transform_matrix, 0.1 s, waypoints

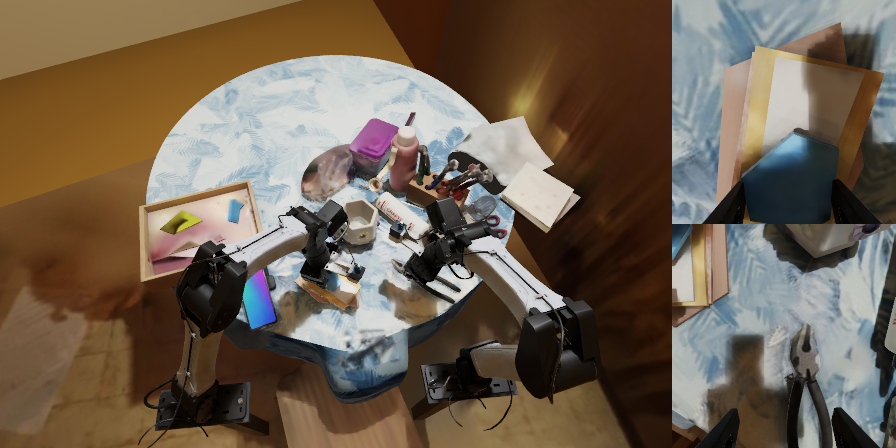R 261 -216 103, 26 30 -92, 75 -66 -1, 65. L 278 2 42, -7 -16 -98, -88 48 -2, 58. Camera -139 -7 942, 54 -3 -84, -9 -100 -2
right matrix: 0.610 0.750 0.255 0.261 0.686 -0.661 0.304 -0.216 0.397 -0.011 -0.918 0.103; gripper: 0.065
left matrix: -0.475 -0.877 -0.070 0.278 -0.862 0.480 -0.164 0.002 0.177 -0.018 -0.984 0.042; gripper: 0.058

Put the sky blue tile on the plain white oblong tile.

right matrix: 0.610 0.750 0.256 0.261 0.686 -0.661 0.303 -0.216 0.396 -0.010 -0.918 0.102; gripper: 0.066
left matrix: -0.492 -0.865 -0.100 0.271 -0.848 0.502 -0.171 -0.004 0.198 0.001 -0.980 0.039; gripper: 0.016
